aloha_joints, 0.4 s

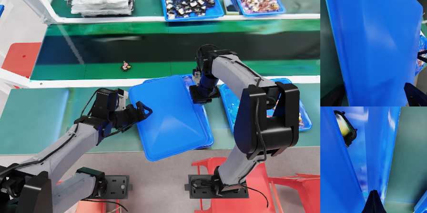R joints 8 105 76 -64 0 -2, 311 -170 55, -8 0 -100, 17 -99 -1, 0. L joints -14 71 27 -9 31 -43, 252 68 59, 36 -62 -70, 16 -70 70, 92. Camera -5 1 704, 42 -1 -91, -1 -100 1
[-0.245, 1.235, 0.471, -0.164, 0.548, -0.744, 1.00, 0.138, 1.832, 1.318, -1.119, 0.008, -0.034, 0.00]

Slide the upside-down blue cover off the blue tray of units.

[-0.344, 1.138, 0.405, -0.107, 0.416, -0.920, 1.00, 0.178, 1.868, 1.281, -1.038, 0.007, 0.016, 0.00]
